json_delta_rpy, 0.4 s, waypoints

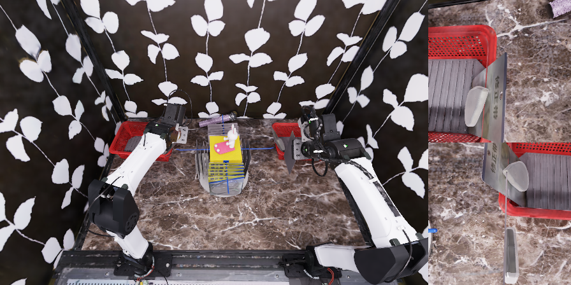R 335 -254 275, 64 1 -77, 5 -100 2, 2. L 443 215 228, 68 11 -73, -3 -99 -17, 19. Camera -129 55 874, 63 0 -78, 1 -100 1

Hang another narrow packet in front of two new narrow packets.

{"right": {"position": {"x": 15.1, "y": 38.9, "z": -44.6}, "rotation": {"roll": 1.8, "pitch": -2.3, "yaw": -2.8}, "grip": 0.00}, "left": {"position": {"x": 22.2, "y": 8.7, "z": -29.6}, "rotation": {"roll": 1.0, "pitch": 0.6, "yaw": -3.0}, "grip": 0.21}}
